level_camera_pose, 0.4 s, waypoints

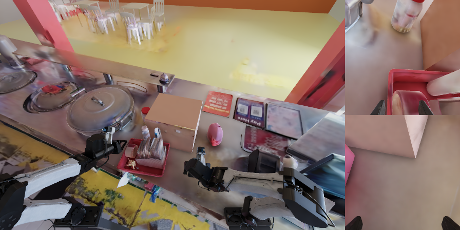R 97 760 331, -19 72 67, 97 25 1, 89. L -306 715 450, 40 54 75, 91 -35 -23, 38. Camera 836, -2 74 68, 100 2 0
R524690333481572567597525501089 L423679363540554575591465477038

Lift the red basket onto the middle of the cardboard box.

R490684320468578554587546484090 L415683345546559567585449486026
